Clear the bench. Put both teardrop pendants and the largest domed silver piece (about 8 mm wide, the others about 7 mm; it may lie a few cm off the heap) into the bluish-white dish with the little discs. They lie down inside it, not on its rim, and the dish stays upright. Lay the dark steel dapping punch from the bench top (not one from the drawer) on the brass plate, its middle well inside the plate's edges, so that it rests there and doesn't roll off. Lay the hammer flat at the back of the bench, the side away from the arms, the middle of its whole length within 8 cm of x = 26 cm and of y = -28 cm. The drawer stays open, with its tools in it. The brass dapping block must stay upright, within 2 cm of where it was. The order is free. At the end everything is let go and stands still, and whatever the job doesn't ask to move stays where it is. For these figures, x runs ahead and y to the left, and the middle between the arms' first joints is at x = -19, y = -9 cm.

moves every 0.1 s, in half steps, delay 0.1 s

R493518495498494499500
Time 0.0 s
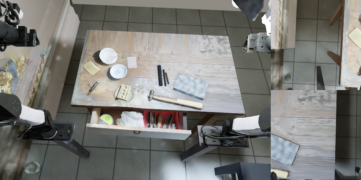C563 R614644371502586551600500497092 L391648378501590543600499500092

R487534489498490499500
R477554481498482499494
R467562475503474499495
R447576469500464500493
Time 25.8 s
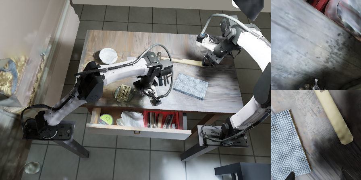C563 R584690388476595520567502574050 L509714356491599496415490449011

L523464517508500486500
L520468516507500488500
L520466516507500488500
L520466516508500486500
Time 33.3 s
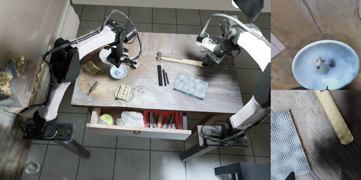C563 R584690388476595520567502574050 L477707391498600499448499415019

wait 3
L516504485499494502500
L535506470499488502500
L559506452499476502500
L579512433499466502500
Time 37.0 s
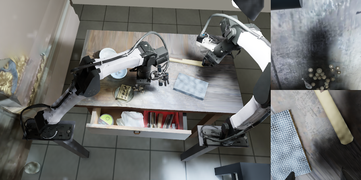C563 R584690388476595520567502574050 L509712367499600499495499400014

L494544493
L493540495
L493532497
L493528497
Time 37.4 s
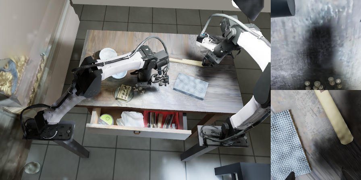C563 R584690388476595520567502574050 L510717366500600500494500400014

L489532494
L488534493
L488528493496500505500
L491516495
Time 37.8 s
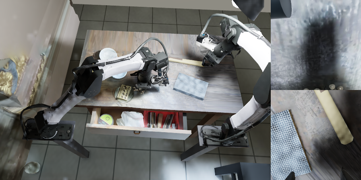C563 R584690388476595520567502574050 L509719366499600499494499400014

L493512497
L493512497
L493512497499500504495
L494510500499500502495
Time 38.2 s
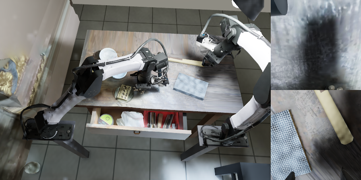C563 R584690388476595520567502574050 L509720365498600499495499400013

L496508500499500502495
L496506500499500502495
L496506499499500502495
L496506499499500502495
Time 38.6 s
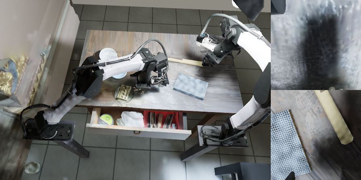C563 R584690388476595520567502574050 L509721365498600499495499400007

L496506499499500502495
L500494500500500500508
L503484503501500498500
L505472504504500495500
L509460505505500493500
L503432503501500496500
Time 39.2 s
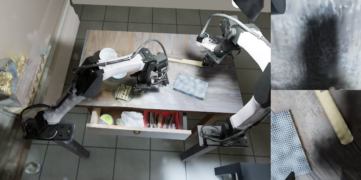C563 R584690388476595520567502574050 L509721365498600499495499400007

L502402501499500502500
L516410508502500494500
L525454514506500489500
L509492505
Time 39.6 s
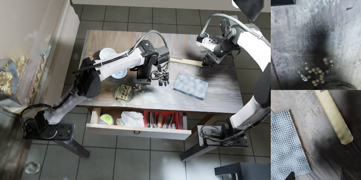C563 R584690388476595520567502574050 L508708365497600499495498400007

L503500503
L505494504
L507492505
L507492505
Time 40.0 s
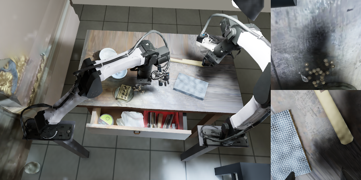C563 R584690388476595520567502574050 L508709365497600498495498400007

L504496501
hold
hold
hold
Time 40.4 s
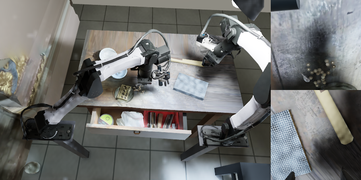C563 R584690388476595520567502574050 L509708366498600499495499400007

L477490517501512498500
L452480531501524498500
L451472527500524500500
L446448542503528493500
L442444546504534489500
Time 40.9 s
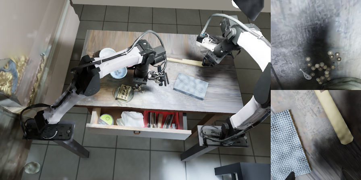C563 R584690388476595520567502574050 L503711368494600496486495401007

L444450541504534491500
L438462545505538493500
L434474546505542493500
L438478539504538495500
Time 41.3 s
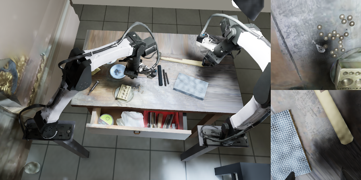C563 R584690388476595520567502574050 L494708375495600497472496404007

L433476541504540495500
L432476545504542495500
L438476539504540495500
L438486541505536493500
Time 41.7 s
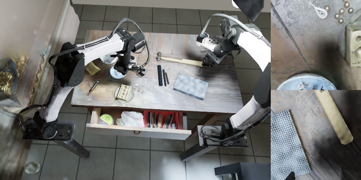C563 R584690388476595520567502574050 L483709382495600496456494410007

L436498540505536493500
L451494527504526495500
L468500516504518495500
L487510506504512495500
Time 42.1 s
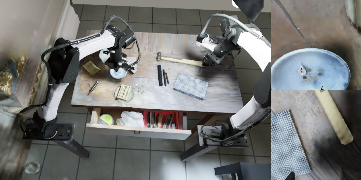C563 R584690388476595520567502574050 L474712388495600497445495417007

L492512499504508495500
L493510497501504496500
L493504497
L494500500
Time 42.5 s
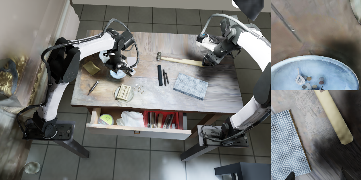C563 R584690388476595520567502574050 L474717388496600498441496419007

L494498500
L494496498
L494494498501502496514
L493494497501502496507
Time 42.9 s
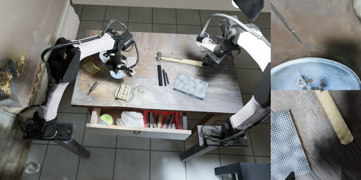C563 R584690388476595520567502574050 L474717388496600498441496419010

L493494497
L494490498
L496484500
L497484501
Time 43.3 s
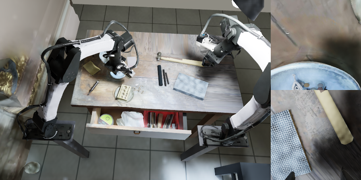C563 R584690388476595520567502574050 L473718388496600498441496420015

L501486503
L504478501
L503470499
L504450500
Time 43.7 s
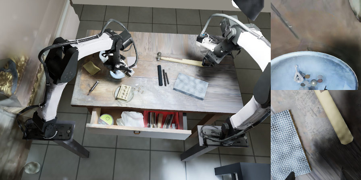C563 R584690388476595520567502574050 L472716388497600499441497420015

L507428505
L513438511505500493500
L515458512505500493500
L511480506
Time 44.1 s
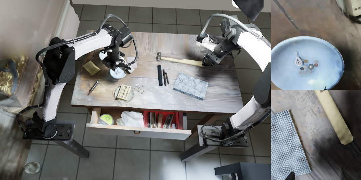C563 R584690388476595520567502574050 L472709388497600499440497420015

L507490503
L507492503
L507492503
L507494503
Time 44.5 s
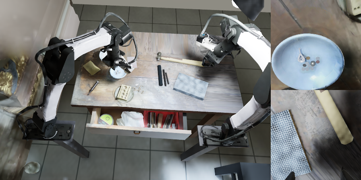C563 R584690388476595520567502574050 L472707388497600499440498420015

L504500501
L502504501
L500506500
L500508500
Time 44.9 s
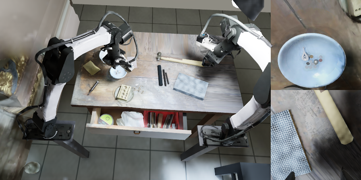C563 R584690388476595520567502574050 L473706389499600500440499420015

L500508500
L498510499
L498508499
L498508499
L498508499
L498506499
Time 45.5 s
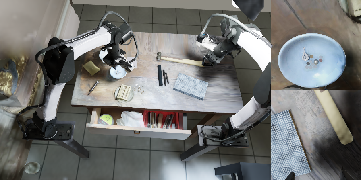C563 R584690388476595520567502574050 L473706389499600499440499420015

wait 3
L522502487500510500500
L544504474500520500500
L572506461502538501511
L596506444502554501511
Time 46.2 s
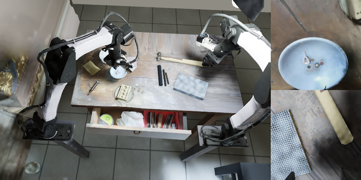C563 R584690388476595520567502574050 L476707388498600499437498422017

L604506441502564501512
L600506444502566501507
L583508455503558499507
L571508460503550499505
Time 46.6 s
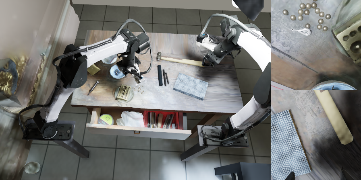C563 R584690388476595520567502574050 L492709379498600499417497445032

L549508472500538500500
L538506478502528501500
L523504485503518499500
L515500489503512499500
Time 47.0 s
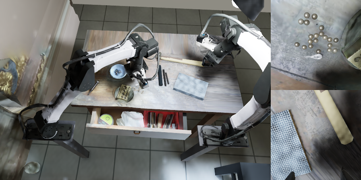C563 R584690388476595520567502574050 L499710376497600499408497460035

L510498491500508500500
L508498490
L509498493
L508500490
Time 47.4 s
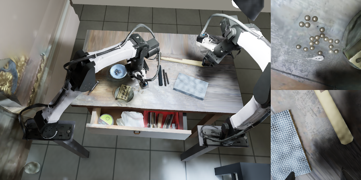C563 R584690388476595520567502574050 L500710375498600499407498463035

L505500491
L505500493
L501500496
hold
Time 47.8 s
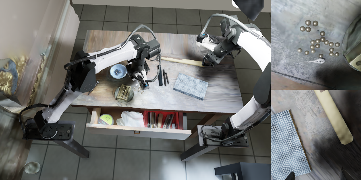C563 R584690388476595520567502574050 L501710374498600500407498464035

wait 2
L503516493
L507530488
L503530486
L497532486
L497532492
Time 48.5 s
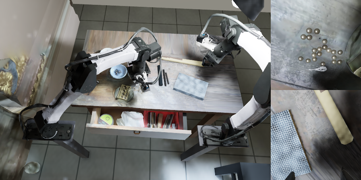C563 R584690388476595520567502574050 L502713373498600500406498466035

L495534492
L495528492
L495526492
L494522493
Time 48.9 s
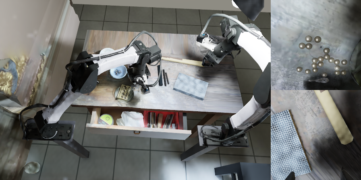C563 R584690388476595520567502574050 L502717372498600500406498466035

L495518496
L493518495
L493520495
L489522494
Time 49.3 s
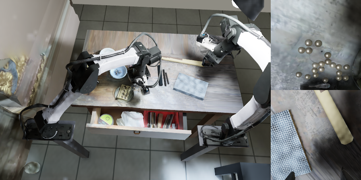C563 R584690388476595520567502574050 L502719372498600500406498466035

L491516495
L491510495
L495506496
L495506496
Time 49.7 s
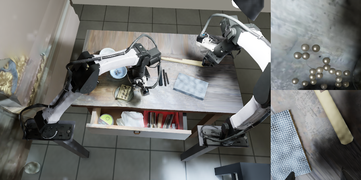C563 R584690388476595520567502574050 L502720372497600499406497466035

L495506496
L495506496
L493506495
L493506495
L495506496
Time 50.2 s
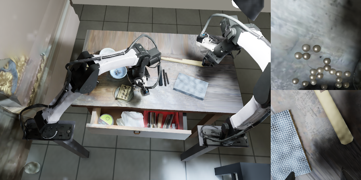C563 R584690388476595520567502574050 L502720372498600500406498465035

L494506498
L494506498
L494506498
L494506498
L494506498499502502495
L496506499499502502495
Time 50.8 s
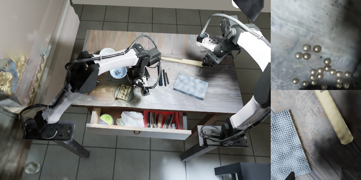C563 R584690388476595520567502574050 L502720372499600500407499464035

L494504498499502502495
L496504499499502502495
L496504499499502502495
L496504499499502502495
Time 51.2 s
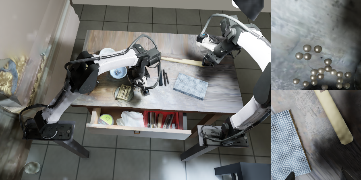C563 R584690388476595520567502574050 L502721372499600500407499464028

L496504499499502502495
L496504499499502502495
L496504499499502502495
L496504499499502502509
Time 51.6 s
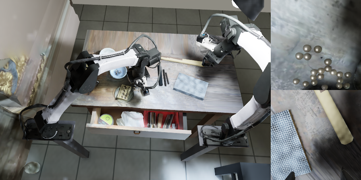C563 R584690388476595520567502574050 L502721372499600500407499464026

L496504499
L496504499
L496504499
L496504499
L496504499
L496504499
L496504499
L496504499
L496504499
L496504499
L496504499
L496504499
L496504499
L499494502
L503484503503502499500
L507472505504502495500
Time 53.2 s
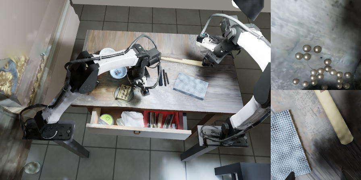C563 R584690388476595520567502574050 L502721372499600500407499464026

L512460509505500491500
L507432505503502497500
L503402503500502500500
L518408513505502493500
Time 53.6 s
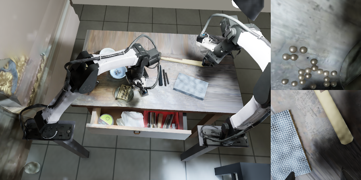C563 R584690388476595520567502574050 L499717370493600497407493465026

L531442520509502486500
L520476514505502491500
L515482510505502493500
L517480513505502493500
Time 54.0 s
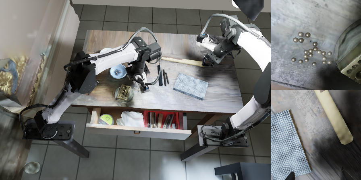C563 R584690388476595520567502574050 L500711371495600498407494465026

L517478513505500493500
L514482509505500493500
L506490507
L503496503
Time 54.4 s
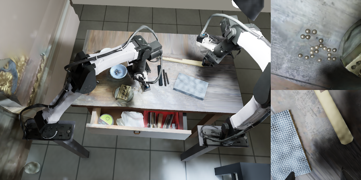C563 R584690388476595520567502574050 L502709372497600499407497464026

L501496503
L501496503
L501496503
L501496503
L501496503
L501496503
L501496503
L501496503
L501496503
L499496502
L488488510500486500500
L473478520500470500500
L460474526500458500500
L451468535503448499500
L441470538502444501500
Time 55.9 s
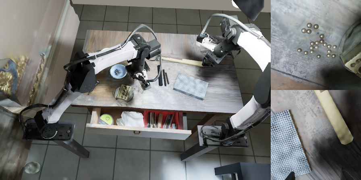C563 R584690388476595520567502574050 L499708374497600499411497455026

L444474536503444499500
L444486535502444501500
L441494531500444500500
L441498531500444500500
